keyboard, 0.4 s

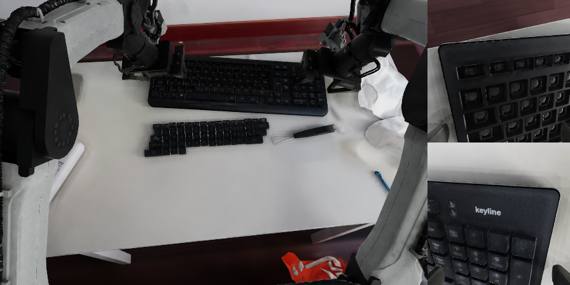R 265 578 429, -31 94 12, 95 31 -1, 94. L -91 576 443, 32 93 19, 95 -30 -11, 94. Camera 608, 4 90 42, 100 -4 0

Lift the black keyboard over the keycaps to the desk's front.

R> w1 L> d1 s1
